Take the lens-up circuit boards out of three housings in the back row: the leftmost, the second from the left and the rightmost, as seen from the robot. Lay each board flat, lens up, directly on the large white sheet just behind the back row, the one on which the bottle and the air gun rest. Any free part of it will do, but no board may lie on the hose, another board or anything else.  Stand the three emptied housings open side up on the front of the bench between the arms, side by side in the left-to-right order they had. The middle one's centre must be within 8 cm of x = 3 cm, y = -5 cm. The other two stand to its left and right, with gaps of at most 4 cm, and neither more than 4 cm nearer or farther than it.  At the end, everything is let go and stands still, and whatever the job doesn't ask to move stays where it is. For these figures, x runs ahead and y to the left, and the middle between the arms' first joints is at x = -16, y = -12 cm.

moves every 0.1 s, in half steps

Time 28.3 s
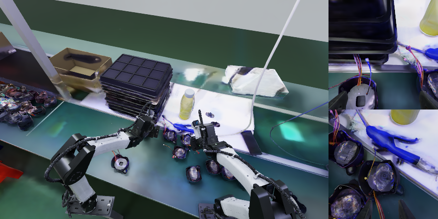C549 R548690358480577561595500531033 L486689381526560576595500468093

R491522529505500502500 L448520494492490503500
R489526534507500503500 L428530489488486503500
R487528538509500504500 L411538488486482502500
R487534538509498504500 L427548497495486496500
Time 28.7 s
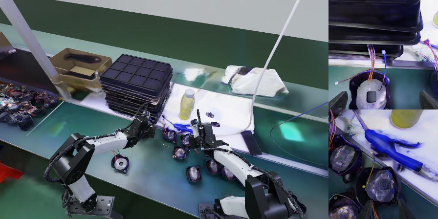C549 R546693362480575563595500531033 L478694381520563575596501473093

R486540535507498503500 L451552506508490488500
R489544528504498502500 L479558508508496488500
R494546519500500500500 L494560513501498492500
R495542511496500498500 L498558510495498498500
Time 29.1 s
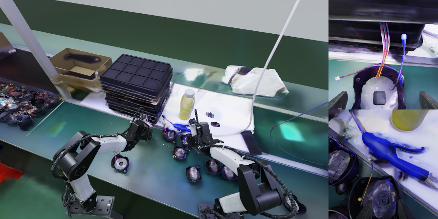C549 R545698367480575563595500531033 L475702383519562576597500476093

R498540505494500499500 L492554503491498500500
R497534501 L489542500491498500500
R499528502 L491532500494498499500
R498520504 L490520502495498498500
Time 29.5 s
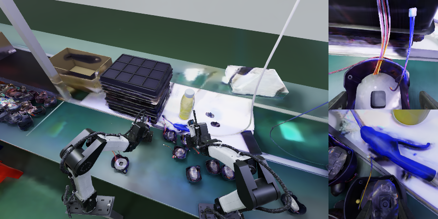C549 R545701367480576562595500531033 L475708382518564574597501475093

R499518502 L490512502
R501518498 L490508502
R501518498 L490508502
R502518496 L491508500
